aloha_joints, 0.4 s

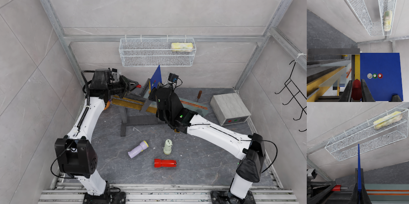R joints 54 103 96 -1 48 31, 404 39 390, 99 9 -10, 4 -91 -42, 4. L joints -4 97 92 -25 44 -54, 461 158 335, 57 -74 -36, 2 -42 91, 16. Camera -114 72 896, 63 0 -77, -1 -100 0
[-0.069, 1.685, 1.604, -0.444, 0.768, -0.935, 0.17, 0.948, 1.795, 1.683, -0.019, 0.842, 0.536, 0.04]

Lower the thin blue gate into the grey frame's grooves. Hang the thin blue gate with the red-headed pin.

[-0.110, 1.668, 1.531, -0.348, 0.712, -0.970, 0.00, 0.967, 1.833, 1.630, 0.059, 0.859, 0.540, 0.00]
